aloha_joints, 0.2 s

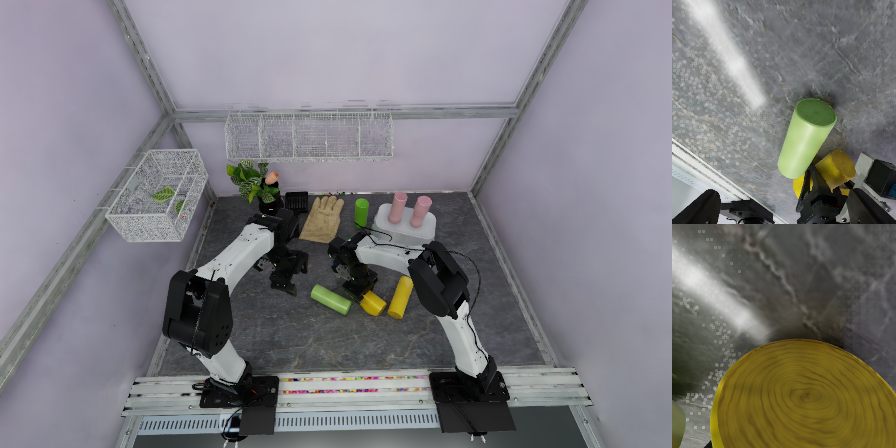R joints 44 129 95 -68 0 -3, 267 -41 17, -13 -13 -98, 73 -68 -1, 49. L joints -19 96 77 -72 19 -91, 262 157 130, -12 -29 -95, 95 -32 -3, 74. Camera -118 53 870, 63 -1 -78, -2 -100 0
[-0.336, 1.681, 1.343, -1.253, 0.331, -1.581, 0.80, 0.776, 2.244, 1.665, -1.187, 0.006, -0.044, 0.53]

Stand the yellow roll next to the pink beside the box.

[-0.336, 1.643, 1.354, -1.271, 0.322, -1.593, 0.80, 0.773, 2.243, 1.688, -1.209, 0.006, -0.045, 0.08]
